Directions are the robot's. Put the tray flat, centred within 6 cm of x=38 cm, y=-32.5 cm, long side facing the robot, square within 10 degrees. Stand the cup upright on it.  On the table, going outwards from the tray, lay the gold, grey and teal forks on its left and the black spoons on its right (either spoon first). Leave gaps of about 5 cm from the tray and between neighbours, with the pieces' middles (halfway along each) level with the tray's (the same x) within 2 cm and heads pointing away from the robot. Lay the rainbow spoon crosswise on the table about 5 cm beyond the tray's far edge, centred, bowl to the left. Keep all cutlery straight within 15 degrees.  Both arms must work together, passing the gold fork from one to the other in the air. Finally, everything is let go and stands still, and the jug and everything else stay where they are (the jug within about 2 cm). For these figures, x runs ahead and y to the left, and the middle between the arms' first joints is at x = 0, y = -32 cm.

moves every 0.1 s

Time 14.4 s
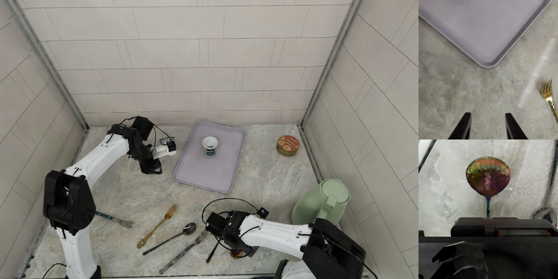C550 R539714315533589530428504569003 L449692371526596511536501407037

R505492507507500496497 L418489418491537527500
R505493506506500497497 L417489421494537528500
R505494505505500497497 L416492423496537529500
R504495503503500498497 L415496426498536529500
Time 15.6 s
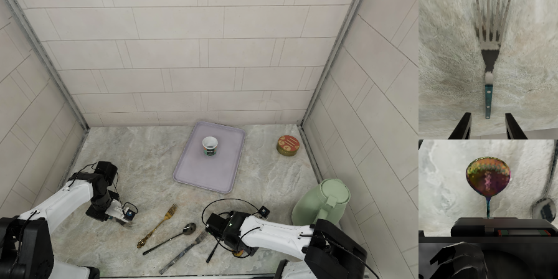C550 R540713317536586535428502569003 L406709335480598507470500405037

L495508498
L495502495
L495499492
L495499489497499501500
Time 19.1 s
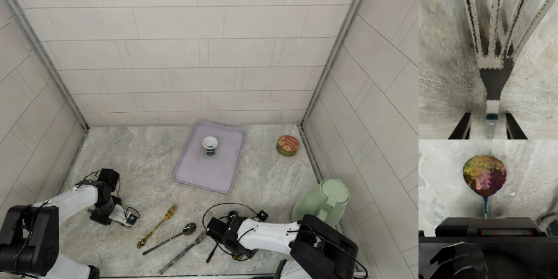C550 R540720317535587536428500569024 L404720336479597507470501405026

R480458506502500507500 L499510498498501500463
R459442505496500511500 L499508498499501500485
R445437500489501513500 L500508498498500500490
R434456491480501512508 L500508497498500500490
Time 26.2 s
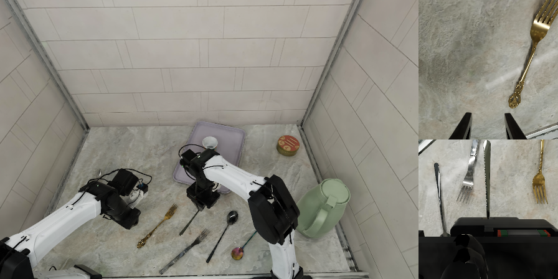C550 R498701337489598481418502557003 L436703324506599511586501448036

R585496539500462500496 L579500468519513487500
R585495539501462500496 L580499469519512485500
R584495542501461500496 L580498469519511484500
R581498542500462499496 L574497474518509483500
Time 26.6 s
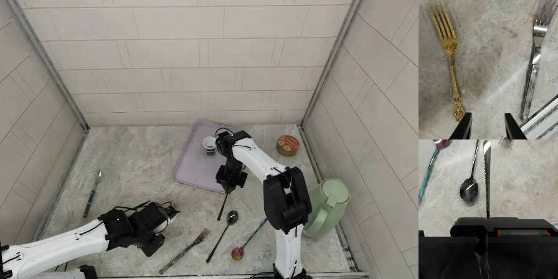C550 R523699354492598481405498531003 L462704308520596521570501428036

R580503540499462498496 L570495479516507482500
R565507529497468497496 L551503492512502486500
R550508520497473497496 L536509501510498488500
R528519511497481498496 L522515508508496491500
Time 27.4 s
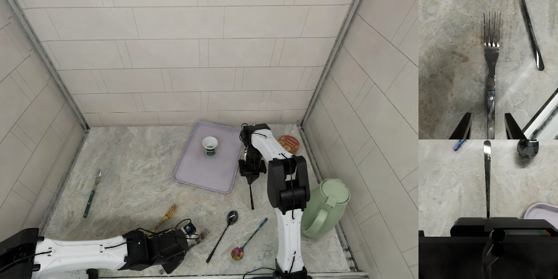C550 R543709368500598478400499499003 L477712303531591528565501424036

R505519504 L508497507505499494500
R505510501 L505499506504499496500
R505507499 L503499506504499496500
R505507497 L503499505504499497500
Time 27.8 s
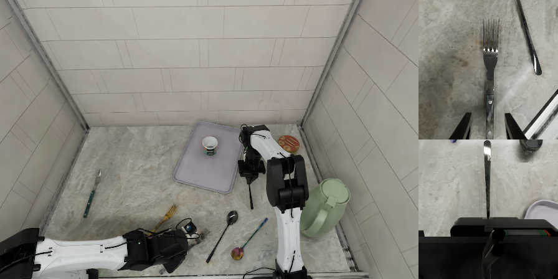C550 R543711369499598479400499498003 L478712304533590529566501424036

R506507497 L503499505503499497500
R505506497 L504497504503499497500
R503503499 L503497502
R502502500 L501498501
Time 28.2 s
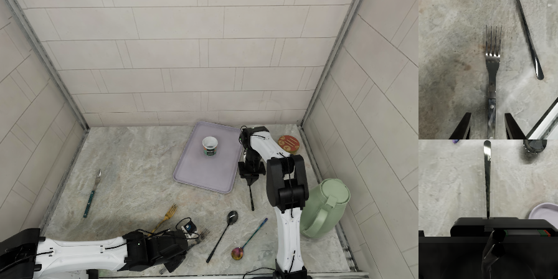C550 R544712368501598478400500497003 L479712305534588532566502425036

R502501500
hold
hold
hold
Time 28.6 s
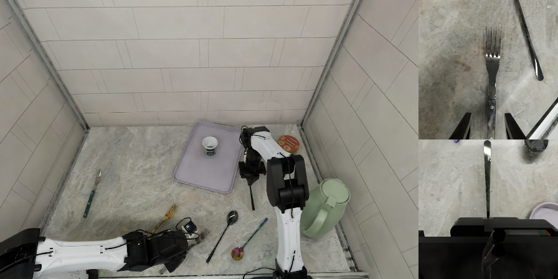C550 R544712368501598478400500497003 L479712305534588533566502425036

hold
hold
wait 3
L499504499
L499507499
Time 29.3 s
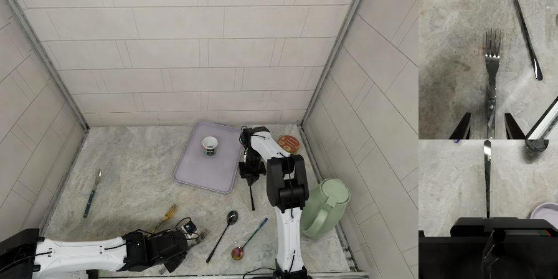C550 R544712368501598478400500497003 L479712305535588533566502425036

L501515499
L503522499
R499505499 L504522500
R499510499 L505518501
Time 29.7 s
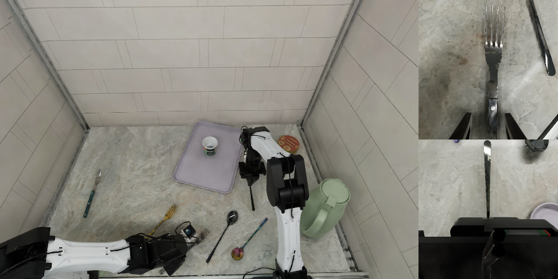C550 R544713368501598478400500497003 L478718304533589532566502425036

R499518499 L507510502
R499523500 L507507502
R499521502 L505508502
R499516504 L503509502
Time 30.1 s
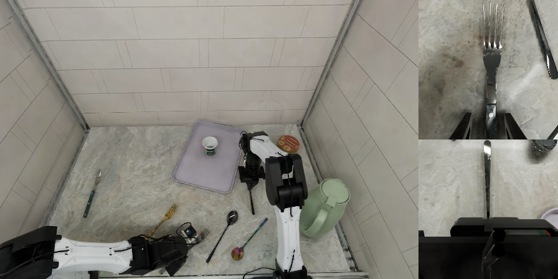C550 R545719366501597476400500497003 L479720304535588532566501425036

R498510505503500501522 L503510502
R498507505502500501522 L502510501
R498505504502500500516 L501510501500500500464
R498504503 L499513500499500501464
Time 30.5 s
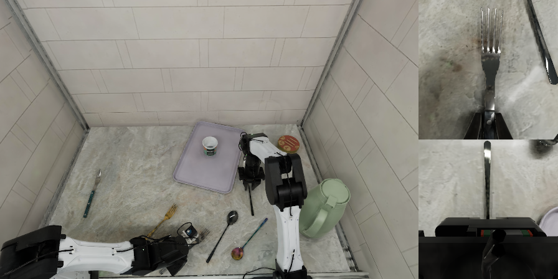C550 R545721367501597477400500497024 L480720305537587533567500425013

R498499508505500501500 L497513499499500502485
R497495513508500502500 L496513499498500503490
R495477513509499502500 L495512498498501504490
R494458513510498502500 L495511498498501504490
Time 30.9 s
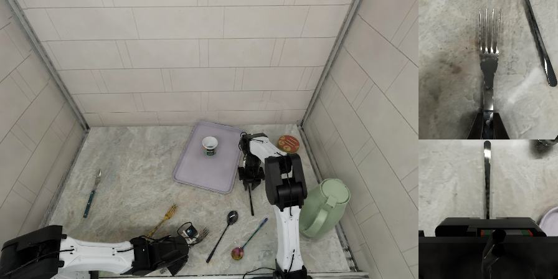C550 R545720367501597477400500497024 L481720305538586534567500425011

R480438507514487503500 L495499498498501504490
R467421498517476503500 L495486498498500504490
R448430480518460504505 L489466502498499504490
R433448468518448505505 L486448508498497502490
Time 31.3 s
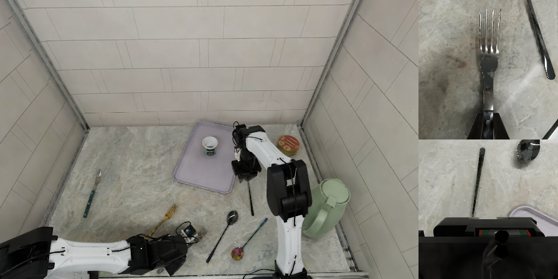C550 R534702366501600492404499472027 L479715304535587533567501426011

R427473461517441508506 L469450523499491501490
R427489464518438511500 L449465536498485502490
R425493473519437517500 L427490544497481506490
R421490479520437523500 L420502545496480506490
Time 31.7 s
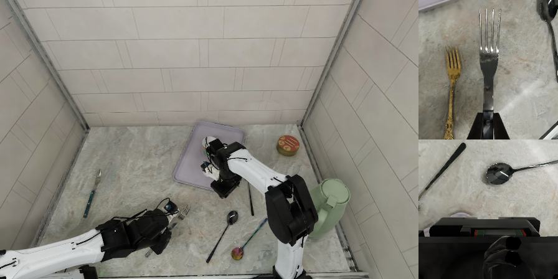C550 R517701351497600500432498426032 L467702316533585541579499439011

R414486482517436530500 L420508543496482505490
R411484479514435533500 L424507543496483504490
R409484475509434535500 L429504544497485502490
R408485469504433535500 L433502546498486500490
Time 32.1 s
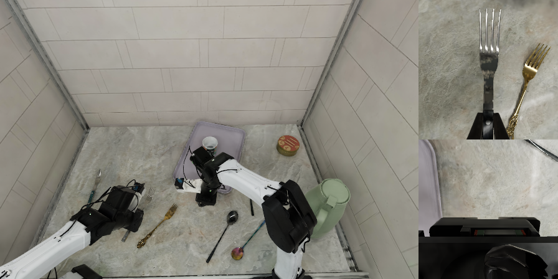C550 R492701342469595496497495400032 L434705333513588545595502469011

R408488465498433534500 L435500549499487499490
R408487463493433534500 L438494556502487498490
R421485462490439530500 L440487563505487498490
R435485460488446526500 L439485565507486498490
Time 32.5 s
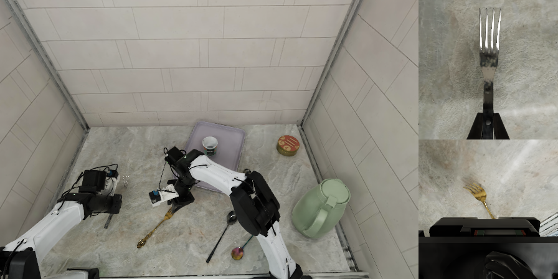C550 R467702337457585470551496414032 L413707344503591542599501490011

R460495465489462518500 L449488556507489499490
R479505471490476512500 L459492546506492499490
R492516479491487507500 L478504531505497499490
R491522489494493506500 L489514523504500498490
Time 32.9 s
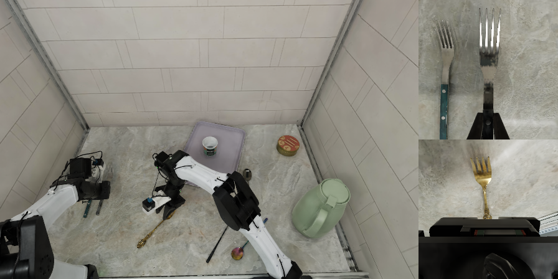C550 R458706331460577450575497434032 L398707357497590544600502504011

R490518492496496505500 L496517516504502498490
R490512494497498505500 L498518512504502499490
R491503494497498505500 L499513509503501499490
R491498493497498505500 L499506509503501499490
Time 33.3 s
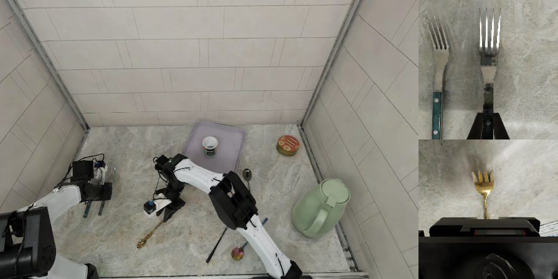C550 R457711331460576449577497436032 L397712358497589545600501504011

R492497493497498505500 L499501509503501499490
R492496493497499505500 L499501507503501499490
R492496493497499505500 L499501506
R493496493497499504500 L499502505
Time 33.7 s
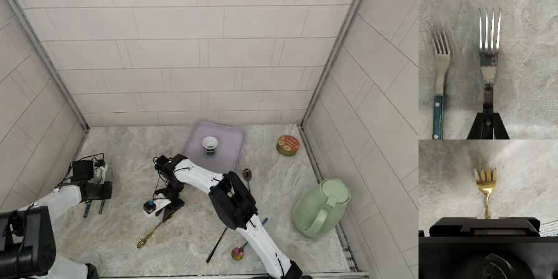C550 R456711330458575448577498436032 L397712360497588547600501504011

R495498494498499502500 L500502504
R498499495 L500502502
R499500498
hold
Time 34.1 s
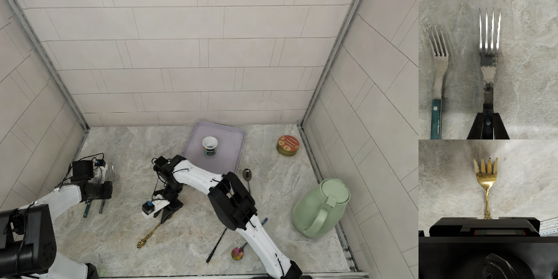C550 R455710329458573446577499437032 L397713361498588548600500503011

hold
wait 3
R501505501 L499505500
R501508501 L499510500
R501518501 L499517500
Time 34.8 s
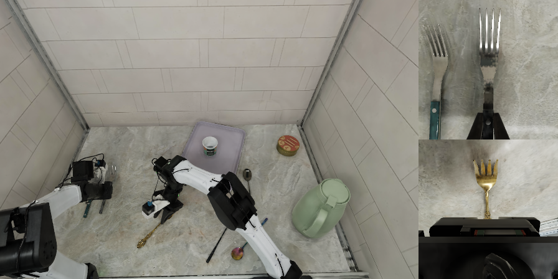C550 R455711329458573446577498437032 L397714361498588547600500503011

R501526501 L499521500
R501527501 L499517501
R500522502 L499511503
R498515503 L499505505502500500522
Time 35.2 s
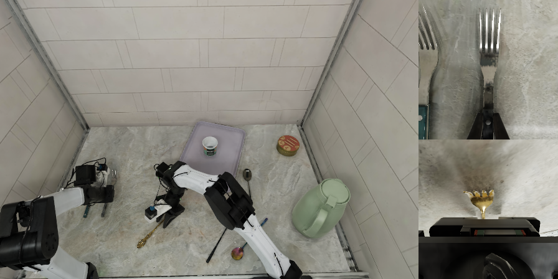C550 R456719328459573445577496437032 L397720360498588547600500503011

R497511504 L500506502501500500522
R498510503 L500505500500500500518
R500512502 L500503499
R501515501500500499467 L499500504502500501500
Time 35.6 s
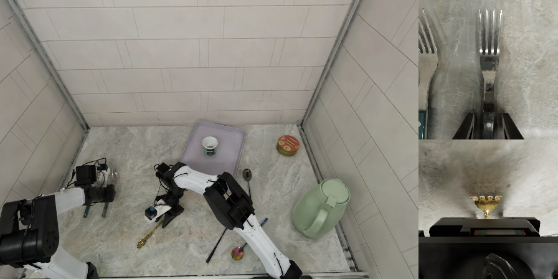C550 R455720329457572446578499437032 L397720361498588548600500503032

R502518502501500498467 L498496509505500501500
R504518501501500497488 L499477508506501501500
R504518502501500497494 L500460505505502501500
R504517502501500497494 L512436489506510500500
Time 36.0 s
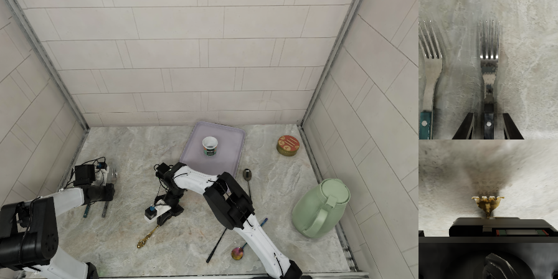C550 R454720328456571445578500437005 L397716362499586551600501502032

R504516502501500497494 L523416477509518500500
R504504502501500497494 L541416449509531498510
R504492502501500497494 L556428426505540497510
R504467502501501497494 L566457411502548496511
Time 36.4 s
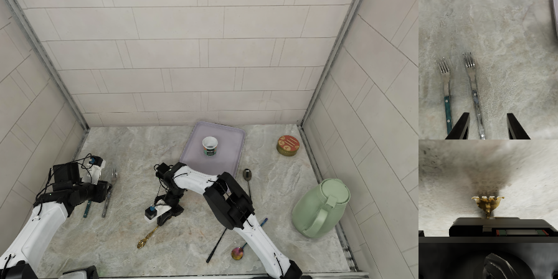C550 R455720328457571445578498437005 L407687351513576564597504475043

R504443502501501497494 L571481405501552495506
R504427504502502498494 L573501406501554492505
R507418504503504499494 L573510407501554490500
R516431504502509498494 L562509426501546489500
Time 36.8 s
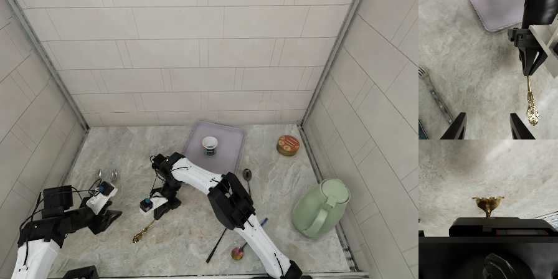C550 R454707329457571445578498437005 L423684329541572556578504437048

R522446506502513498494 L553505443502538490500
R532465512501523498494 L541507471500525492500
R539479521502532498494 L533510492499515494500
R528484523504528500494 L522508504500507496500
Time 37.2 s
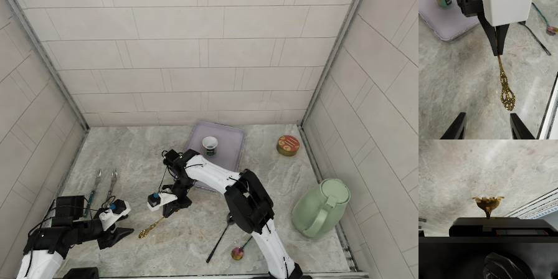C550 R465698328451572451563491423005 L438688317562568539553501415048

R510481525507520503494 L514505510500501497500
R495481523508512505494 L507500509
R496486514506507503494 L504499505
R499487509505505501494 L502499502
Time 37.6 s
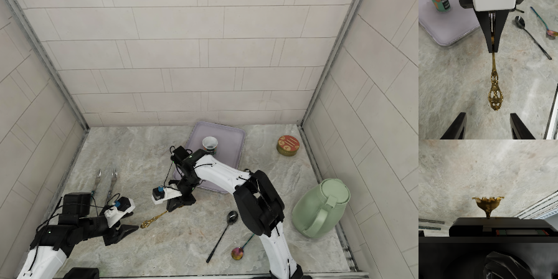C550 R466697333445572459555494416005 L440688320564566540553501415048

R500486508505504501495
R501486507505503501495 L502501498
R501486507505503502494 L502501498
R501486506505502502495 L501501498
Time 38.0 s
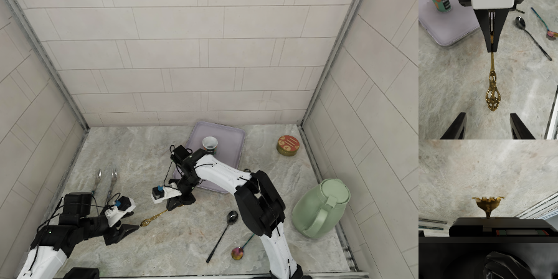C550 R466696334444573461553496415005 L441688320564566540553500415048

R501489504504501502495
R500495502
hold
R501503500
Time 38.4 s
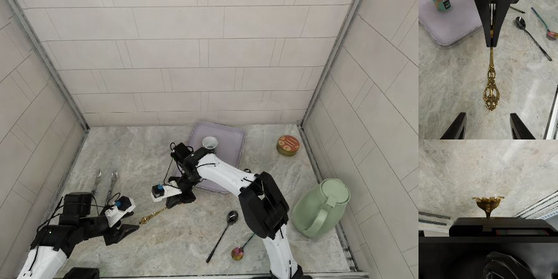C550 R466693334443573464553499415005 L441688320564566540553500415049

R501503500
R501503500
R500503500
R500503500
R500502500
R500502500
R500502500
R500502500
R500502500 L501501500
R500502500 L503503501
R500502500 L508508504
R500502500 L513512508
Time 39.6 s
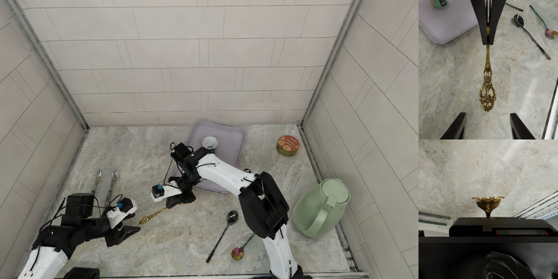C550 R466693334443573464553499415005 L442690319564567538552499415049

R500502500 L517514513
L518514518503498499500
L514509519503497499500
L510504519504496499500
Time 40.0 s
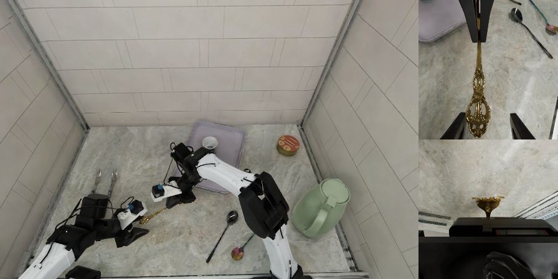C550 R466693334443573464553499415005 L447697320564568535550497413049

L505497517505496499460
L503495513505497499460
L502495509504498499471
L502495508503499498477
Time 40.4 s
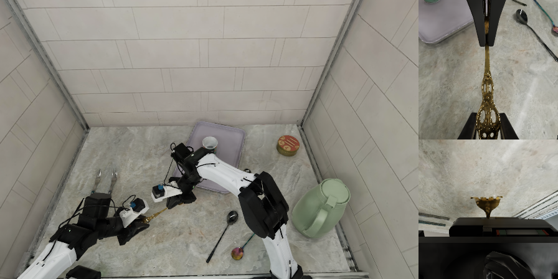C550 R466693334443573463553498415005 L448697322563568537552498415024

L502495508503499498477
L502495508503499498477
L502495507503499498490
L502494506503499498490
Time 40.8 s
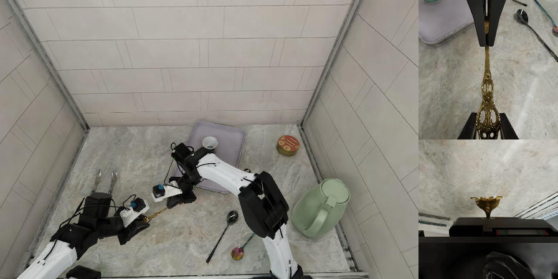C550 R466693334443573463553498415005 L448698323563568537552498415024

L502494505503499498490
L502495505
R499500499499501500527 L501496504
R499499499499501500527 L501496503
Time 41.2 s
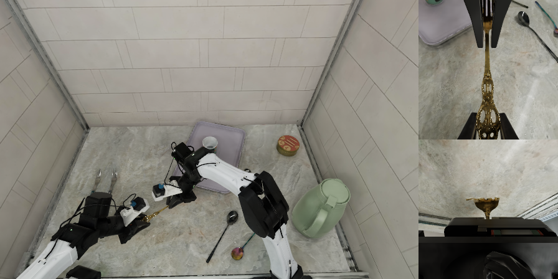C550 R466693335442574464552499415021 L449697324564566539553499415024

R500500498499500500519 L501497502
R500499497 L499501497
R501499497 L499503495
R500499498 L499503495498502502490
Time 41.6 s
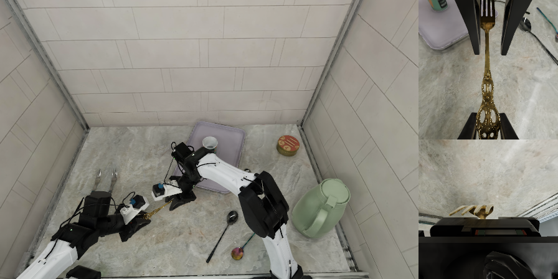C550 R466693335442574464551499414031 L449696325564565541554499416024

R503496499 L499503495498502502490
R506493501 L499503496
R515482506 L498501499499499501490
R522470513 L497500501500497501490
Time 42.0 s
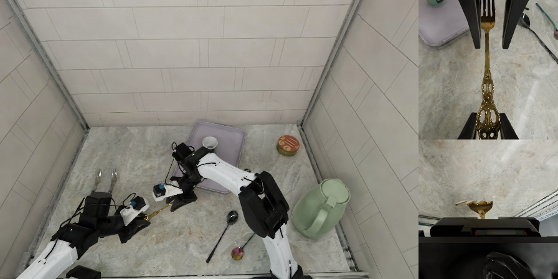C550 R467693334443574463552497415031 L448697324564567539553498415024

R524468513502506501500 L483499512500484501490
R524472509502512500500 L469499522500471501490
R528481497502528498500 L450502535498453501490
R530482495504543497500 L435506544497439501490
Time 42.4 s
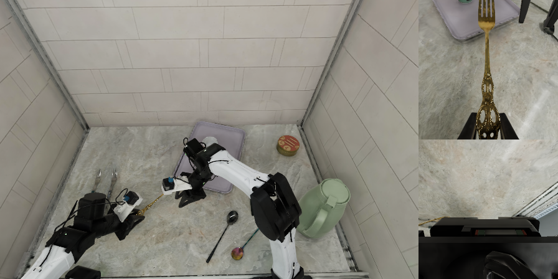C550 R477690335441575469538492408031 L440695330550567555574500432024

R533483499506557496500 L429513548497433501490
R528479509509566497500 L427517548498431501490
R525481515509571497500 L439523539499443500490
R528484518507575497500 L451523530502455500490
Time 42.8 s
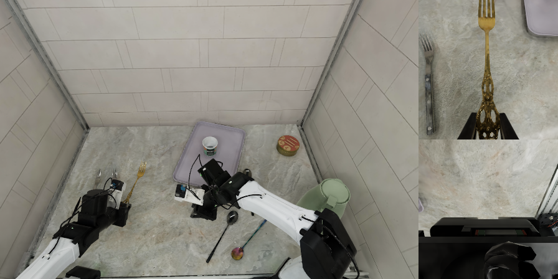C550 R489688328442582505483494402031 L423703340512573567598500482024

R533488519506578497500 L467521518505471500490
R539490518505580497500 L479517513508482500490
R544497516504581498500 L486516510508489500490
R550504513504581498500 L490516507507492500490
